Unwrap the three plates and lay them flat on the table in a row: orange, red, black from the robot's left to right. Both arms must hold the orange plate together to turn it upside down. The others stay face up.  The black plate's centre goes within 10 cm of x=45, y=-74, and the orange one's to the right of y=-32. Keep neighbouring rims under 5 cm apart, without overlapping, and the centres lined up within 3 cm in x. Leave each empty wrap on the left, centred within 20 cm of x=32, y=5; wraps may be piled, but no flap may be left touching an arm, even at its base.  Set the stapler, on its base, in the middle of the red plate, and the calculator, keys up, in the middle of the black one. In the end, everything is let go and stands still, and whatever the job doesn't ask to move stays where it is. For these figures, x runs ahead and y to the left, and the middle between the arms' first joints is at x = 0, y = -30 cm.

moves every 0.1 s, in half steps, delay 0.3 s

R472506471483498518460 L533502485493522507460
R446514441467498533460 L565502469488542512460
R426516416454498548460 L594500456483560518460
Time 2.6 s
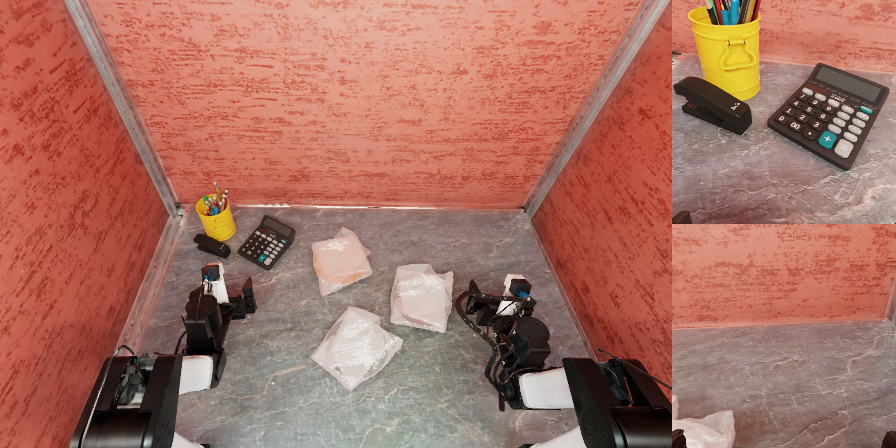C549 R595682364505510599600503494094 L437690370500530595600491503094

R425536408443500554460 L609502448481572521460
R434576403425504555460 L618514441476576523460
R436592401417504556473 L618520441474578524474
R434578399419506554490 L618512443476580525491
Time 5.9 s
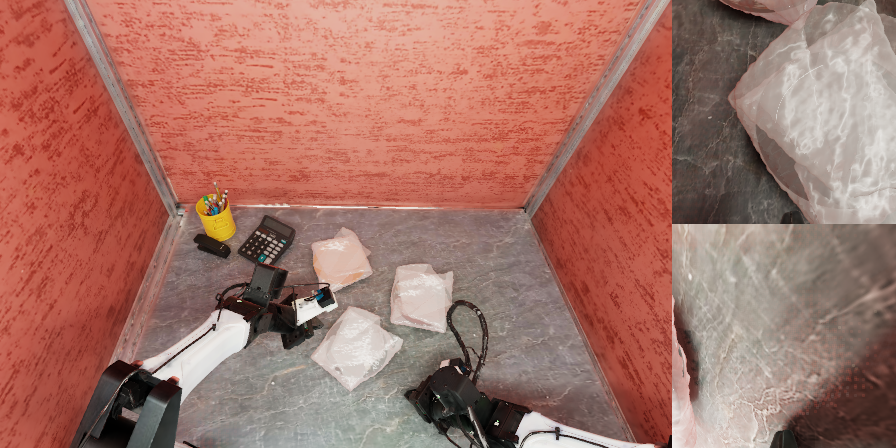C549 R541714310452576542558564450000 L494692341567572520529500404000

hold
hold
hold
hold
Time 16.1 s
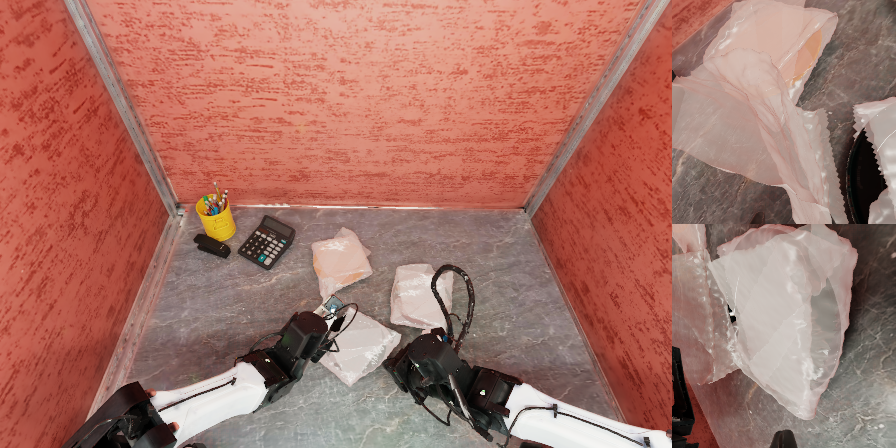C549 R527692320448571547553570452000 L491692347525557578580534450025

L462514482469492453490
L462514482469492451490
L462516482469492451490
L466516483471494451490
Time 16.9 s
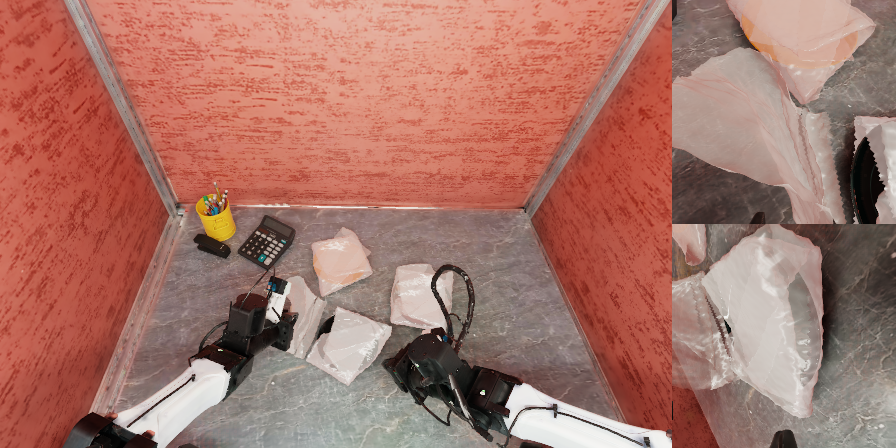C549 R527692320448571547553570452000 L475694349542561567590482460025

R493496509502480500500 L495502491490502472490
R489494504504480501500 L499506492489502476490
R489496504504478501500 L499506494489502476490
R489496506504478501500 L495508493490502474490
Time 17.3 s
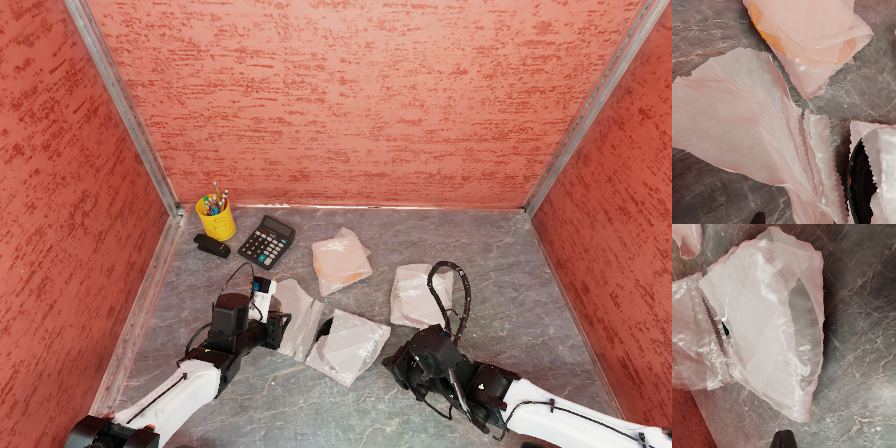C549 R527693321446572543556569454000 L472695349550558564587466464025

R488494510504478501500 L493508495490502472490
R489494506504480503500 L495508493491502476490
R491494503504484503500 L501504492494502483490
R494494501504490503500 L505500491498504490490
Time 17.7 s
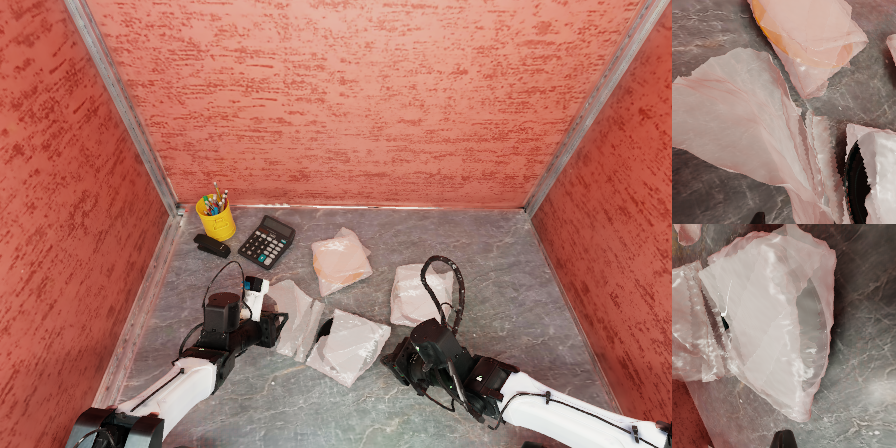C549 R526693322443573538560569459000 L470696349555556562583455467025

R494494501504492503500 L505500491499502494490
R496494501 L503502490497502493490
R495494503 L503504490
R497496504 L503504490
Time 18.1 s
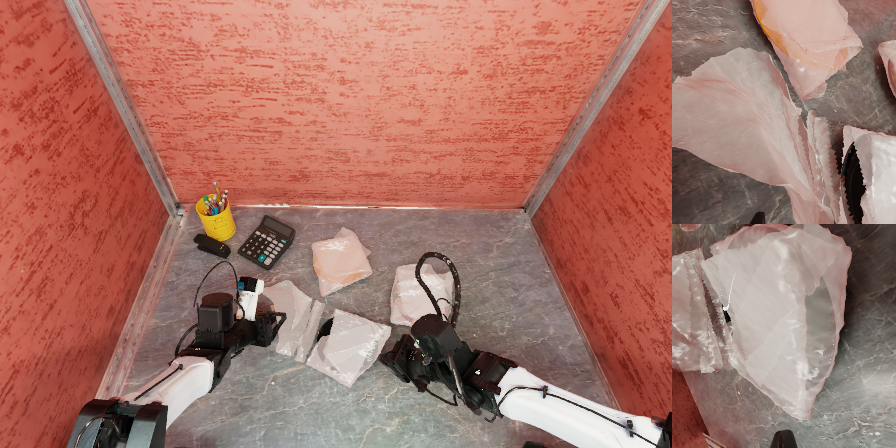C549 R525693322441572535562569462000 L469696349559553561580449467025

R497496504 L503504492
R497496504 L501504494
L501502496
hold
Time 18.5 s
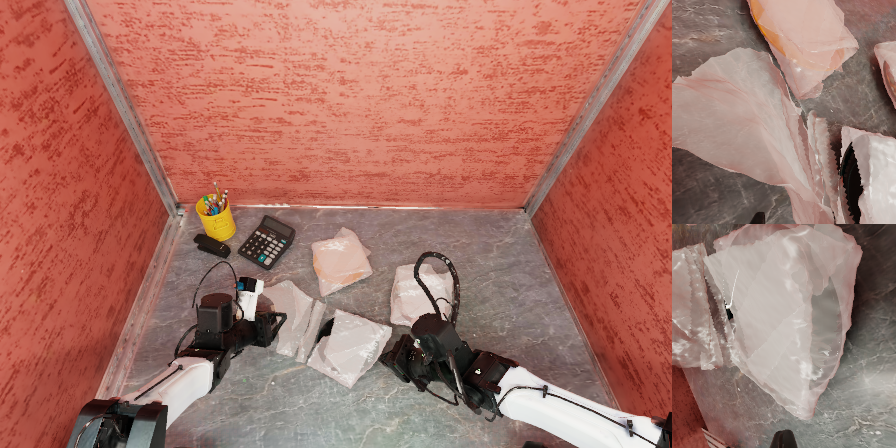C549 R525693322439572534562570464000 L470696349560552560578447468025

hold
hold
hold
R488522514
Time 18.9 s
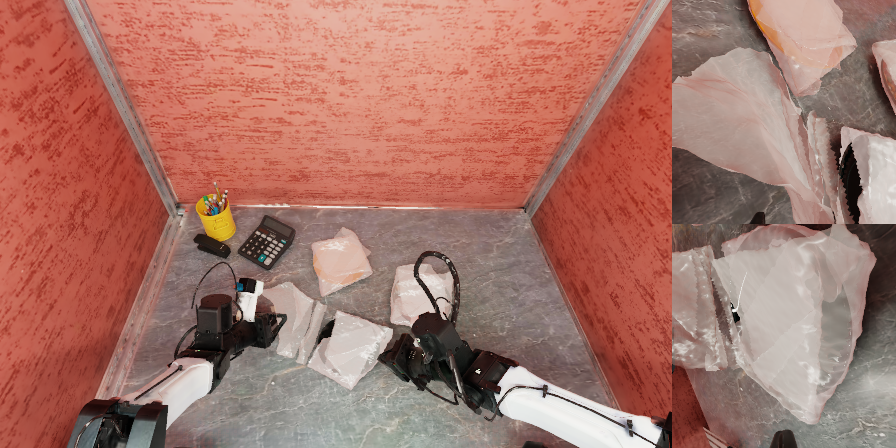C549 R525692322439571535562570465000 L470696349561552560578446468025

R473544530
R473544530500502500500
R478546523
R483540520505502505500
R490552513505502505500
R504568499
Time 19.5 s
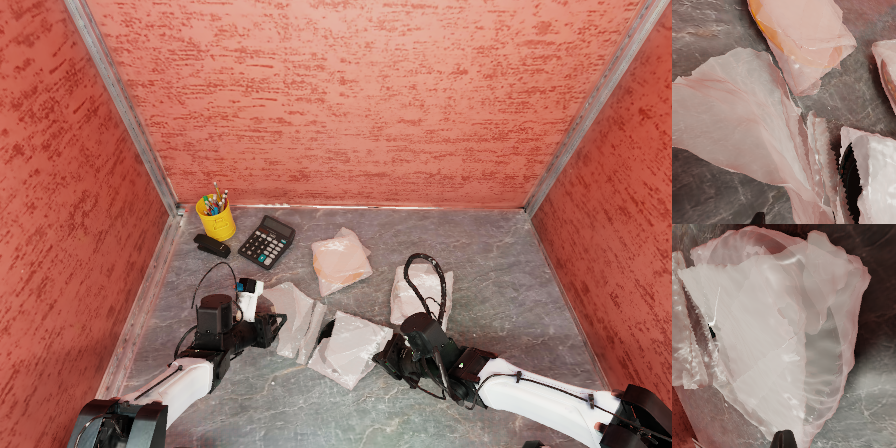C549 R522700325441574533564567463000 L470696349561552560578446468025

R509550493
R512534490
R530536474493504495500
R544538462491504493500
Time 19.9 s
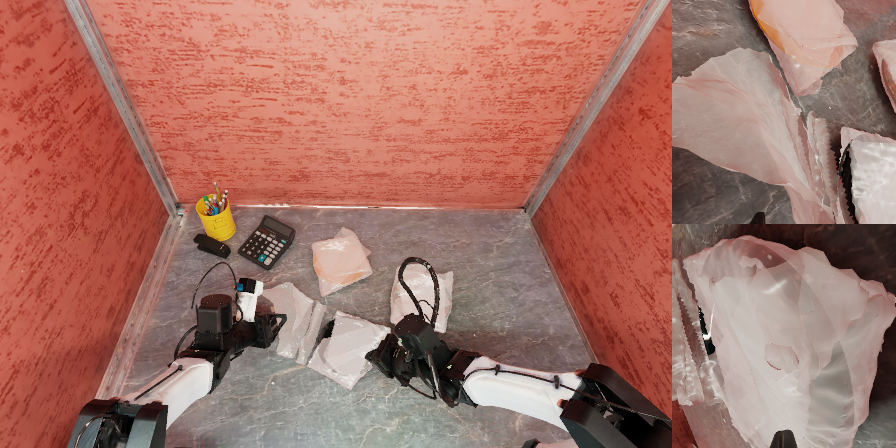C549 R519705328438570535561572466000 L470697348561552560578446468025

R554540454491504491500
R563544447488504488500
R565550445488504488500
R565554447488504488500
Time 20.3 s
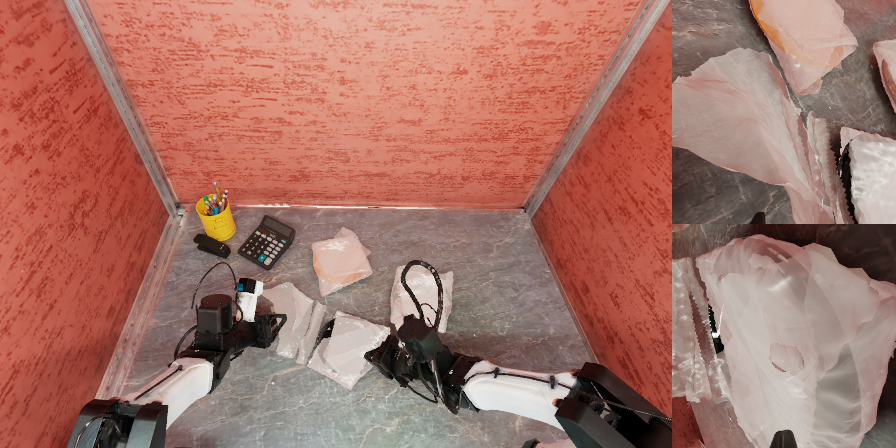C549 R519705328435566537558575469000 L470697348561552560578446468025

R553552455488504486500
R544550464486502486500
R537548471486502484500
R535548471486502484500
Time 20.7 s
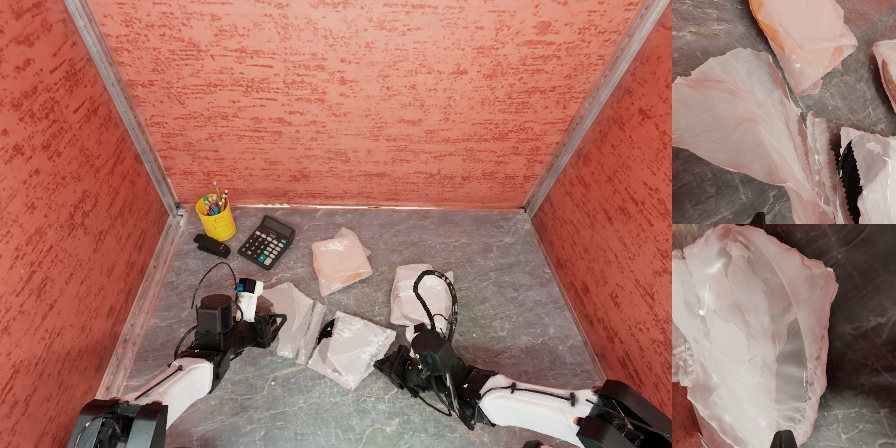C549 R524706323434565538557576469000 L470697348561552560578446468025

R549552459486504484500
R563556447486504484500
R558554452486504484500
R541542468488502486500
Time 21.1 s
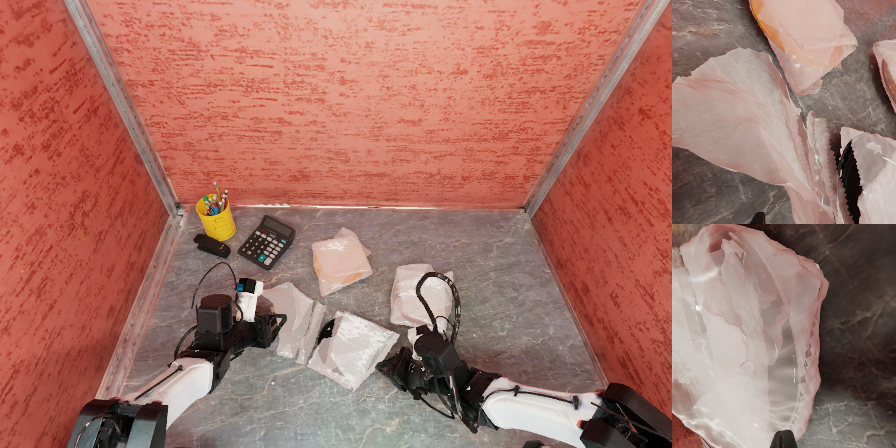C549 R525706322434565538557576469000 L470697348561552560578446468025

R522474485492502487500
R520422489494502485500
R513380492491502478500
R513374492486500472500
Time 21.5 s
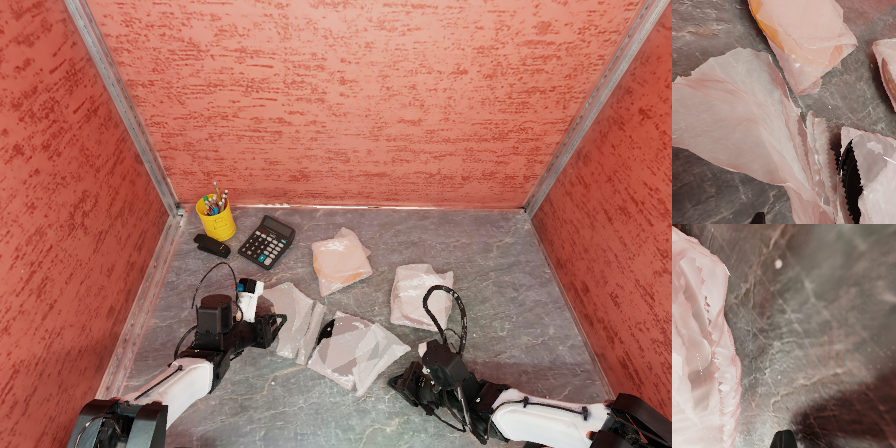C549 R533713316439572533562569463000 L470697348561552560578446468025

R516398490476502460500
R515416484469500453500
R506424489467500450500
R498426498467500450500
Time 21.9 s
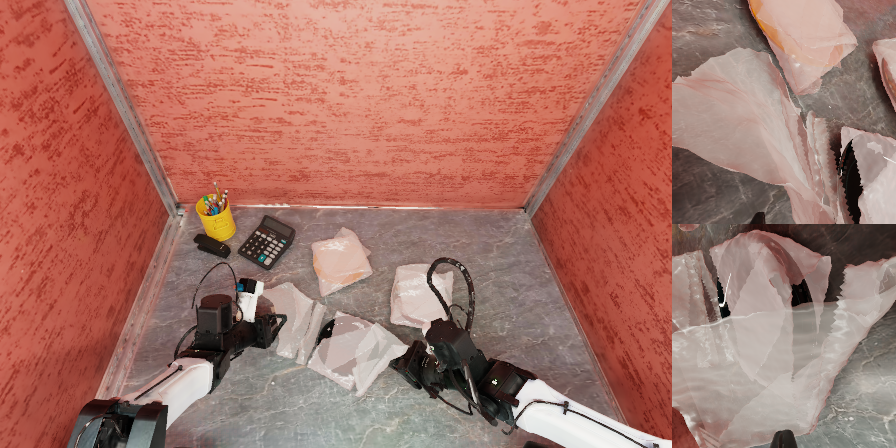C549 R530690320441573535563569464000 L470697348561552560578446468025

R489454508471502453500
R480480515474502456500
R480502515478502460500
R474510522479502464500
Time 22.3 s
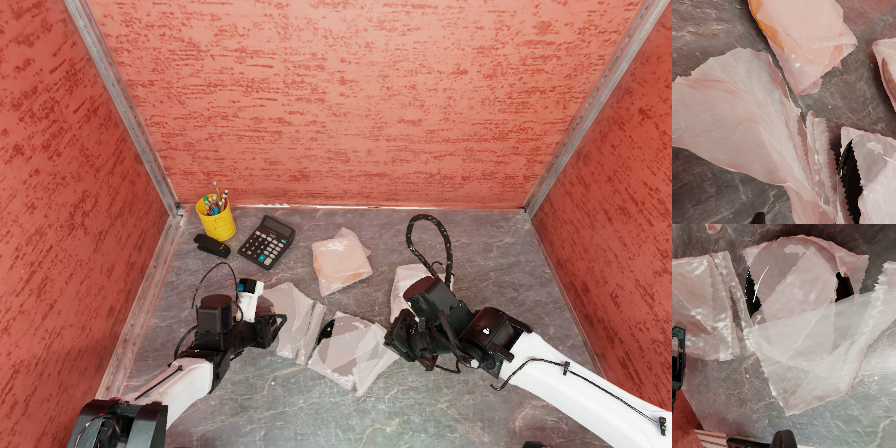C549 R526674323453584527572555458000 L470697348561552560578446468025

R467508531482502469500
R460508536486502472500
R458522536488502474500
R459534530487502476500
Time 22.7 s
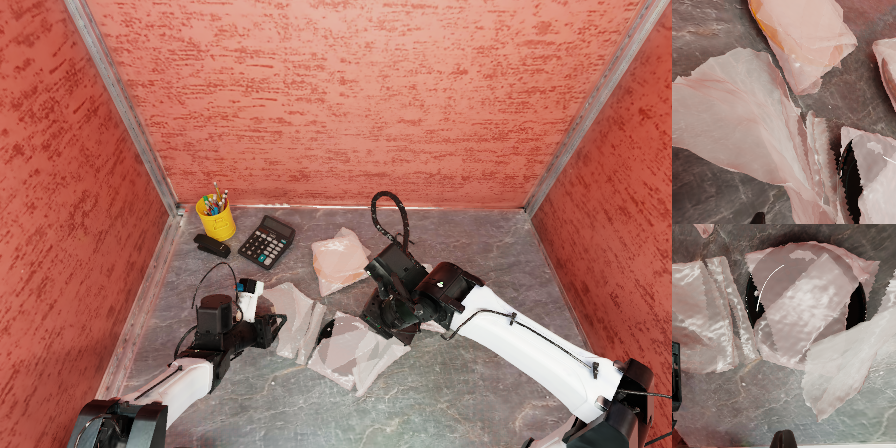C549 R518670331468593517581536453000 L470697348561552560578446468025

R461540530487502476500
R466552527487502476500
R470564524489502476500
R482560509489502478500
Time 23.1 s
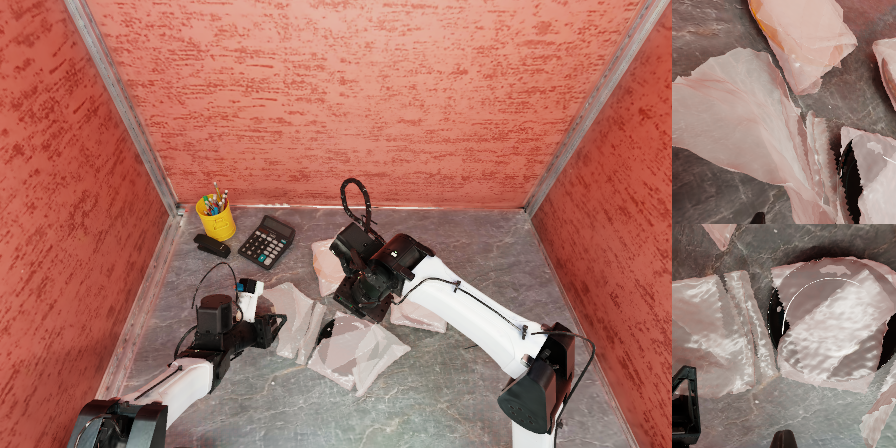C549 R507672340476596513583527452000 L470697348561552560578446468025

R501570494489502478500
R515576482491502480500
R517560480493502483500
R533536467498502490500
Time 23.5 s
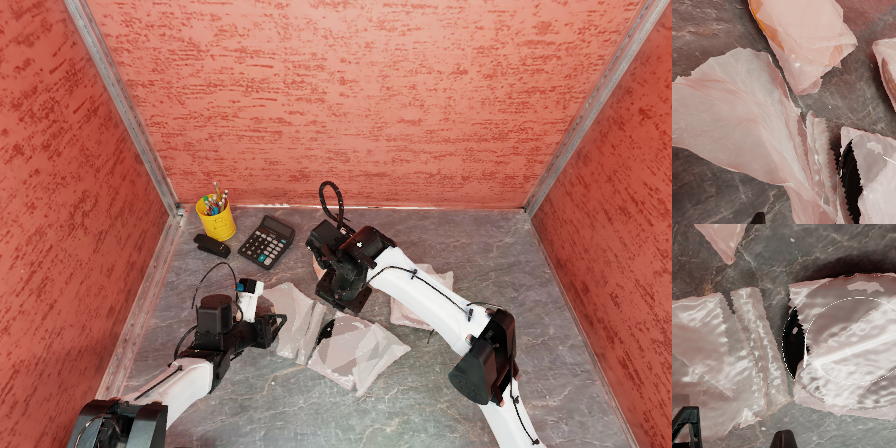C549 R501681346483598508585519451000 L470697348561552560578446468025

R545506456
R541496458
R539466459511502506500
R538454461516502513500
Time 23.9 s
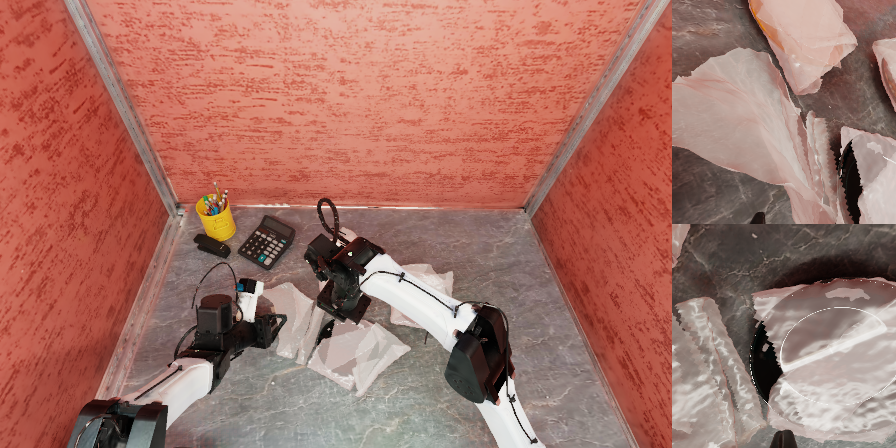C549 R505692343491600502586509450000 L470697348561552560578446468025

R555464446513502510500
R559468444512502512500
R557478446514502516500
R557490444514502516500
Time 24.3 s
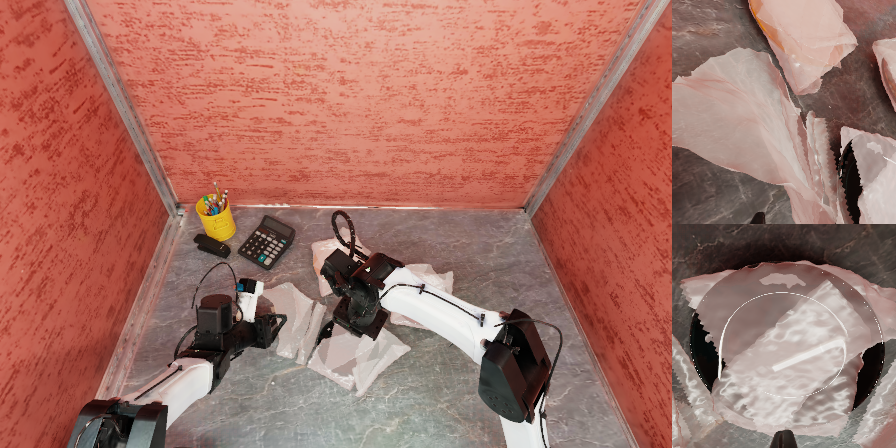C549 R513692335490599503586510450000 L470697348561552560578446468025

R555502446515502520500
R550512451517502523500
R548520453516502527500
R541530458516502527500
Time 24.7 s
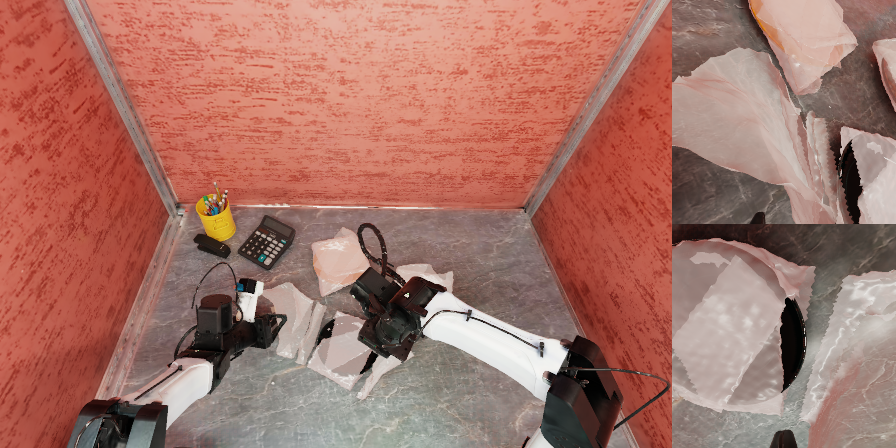C549 R525690325485599507585517451000 L470697348561552560578446468025

R536536463518502529500
R531538470516502529500
R528542474518500531500
R524544475519500533500
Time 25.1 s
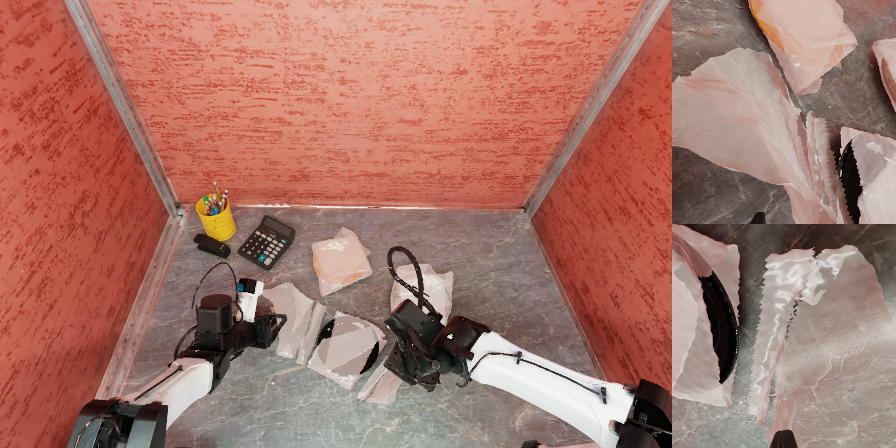C549 R535696315475596514583528452000 L470697348561552560578446468025

R517536482518498527500
R495518503518498529524
R476500527522498532524
R458482550521498534517
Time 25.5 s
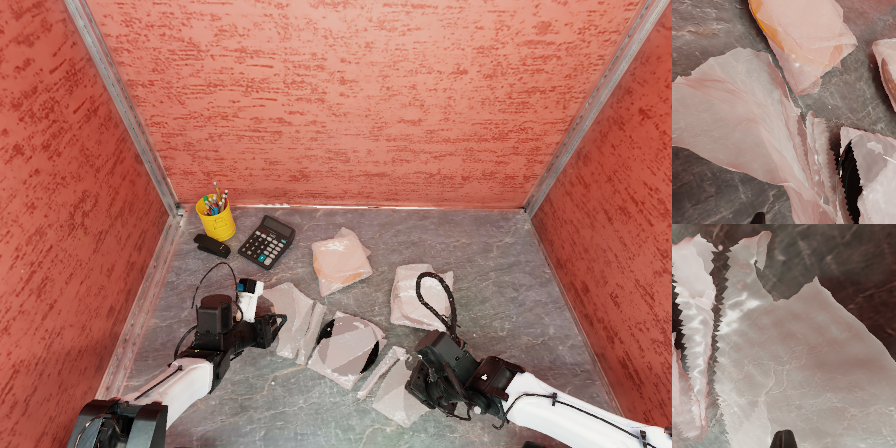C549 R543706308465591520579541453000 L470697348561552559578446468025

R446466563522498532500
R445464558518496527500
R445460556516496525500
R445454556516496525500
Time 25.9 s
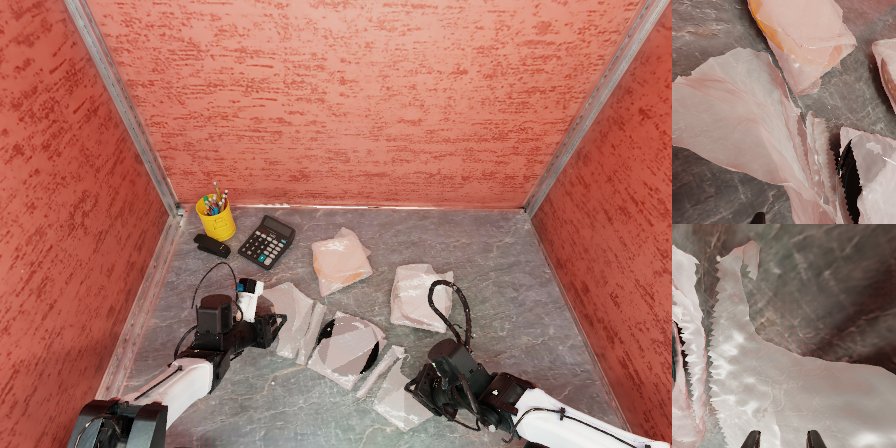C549 R542708311454585527572553456023 L470696348561552560578446468025

R449454553515498522500
R455460546513498520500
R464466535512498516500
R469478528508498513500
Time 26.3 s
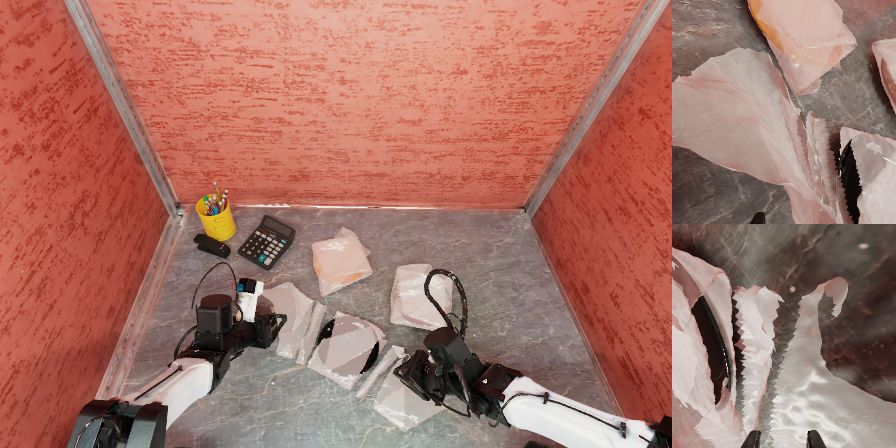C549 R536706319447579531567562459023 L470696348561552560578446468025

R475488520506498511500
R477496517507498509500
R479496517507500509500
R481498515505500509500
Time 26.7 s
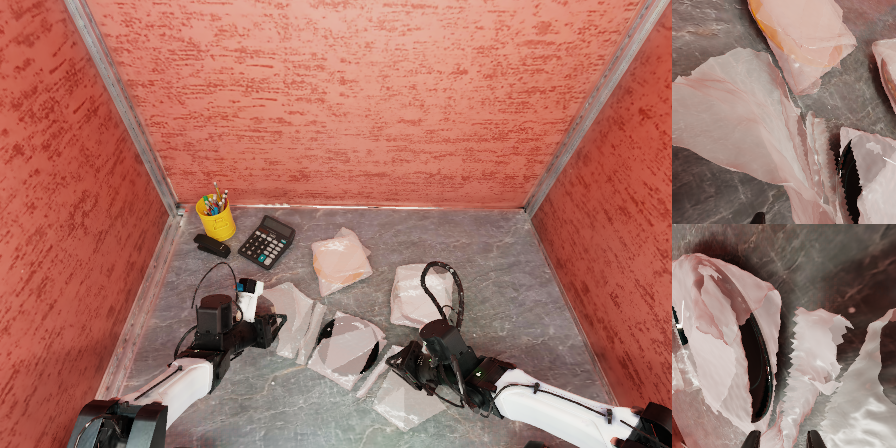C549 R532704323443575533564566462023 L470696348561552560578446468025

R482504511505500507500
R487502508503500507500
R489498504503500507500
R492496501
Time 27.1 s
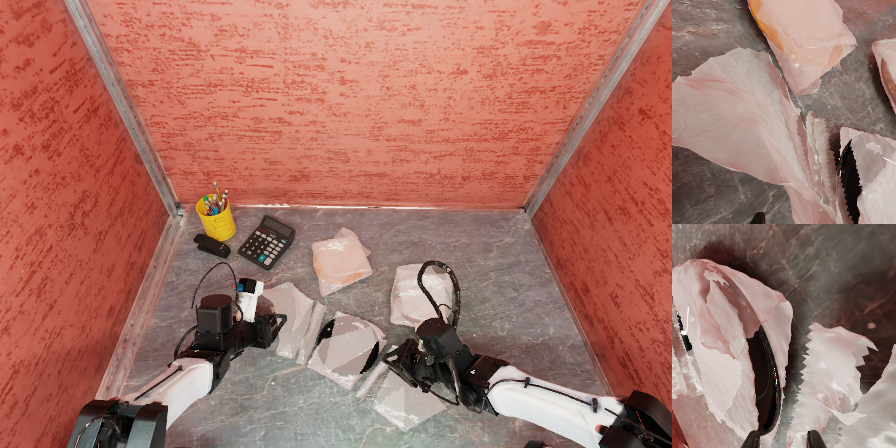C549 R530705325442574534564568463023 L470696348561552560578446468025

R494498499
R494500497
R497502495
R497502495
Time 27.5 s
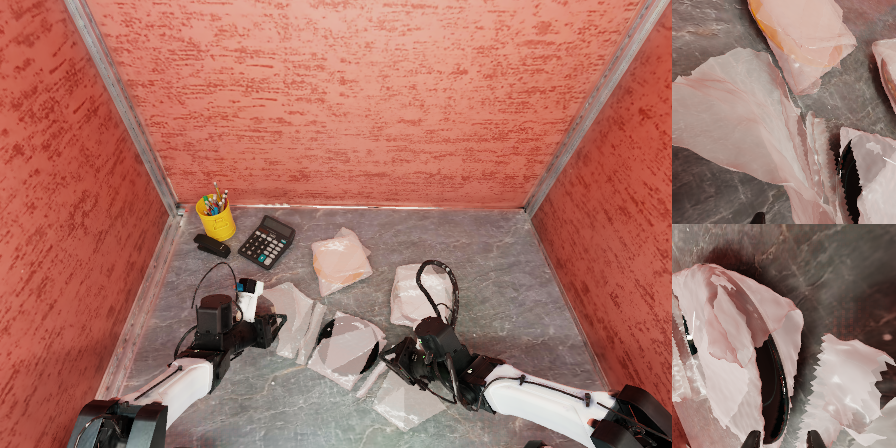C549 R529705326441572536563569464023 L470696348561552560578446468025

hold
hold
hold
hold
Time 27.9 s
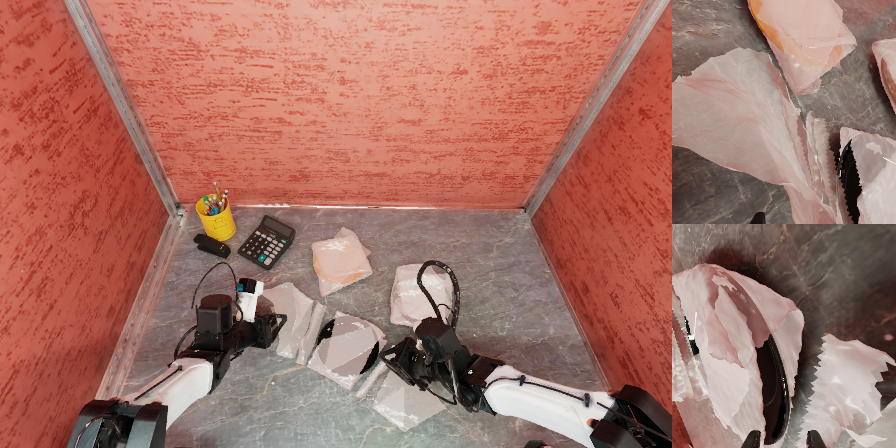C549 R529705326440572536562570464023 L470696348561552560578446468025

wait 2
R489514506
R480522511
R480522511
R476510514
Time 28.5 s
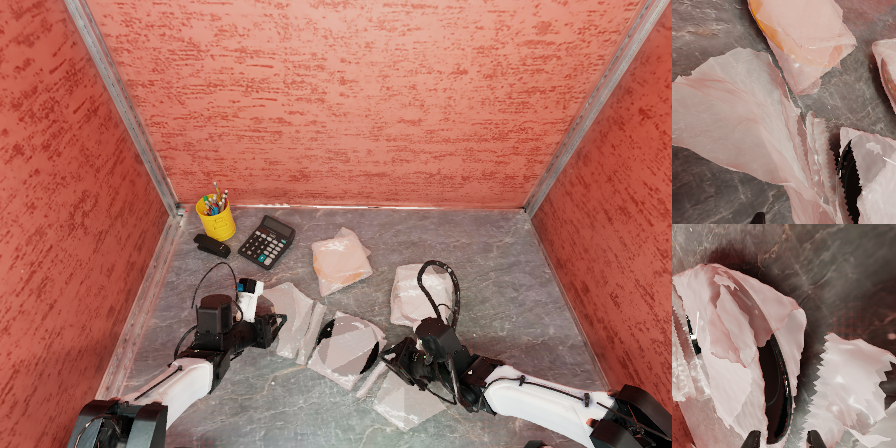C549 R529705326440571536561570464023 L470696348561552560578446468025

R475498520508500503500
R475502518
R477502517
R481504515
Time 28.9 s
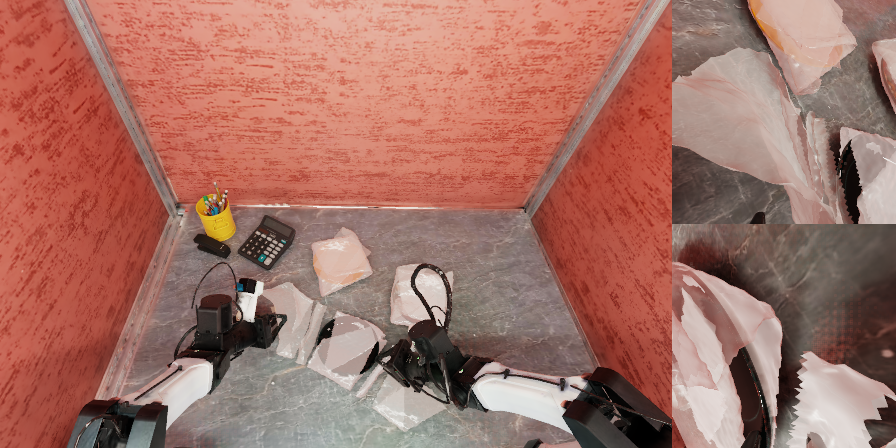C549 R527710326440573534562569462023 L470696348561552560578446468025

R488502512
R492500511
R497498508500502498477
R497498508501502496477
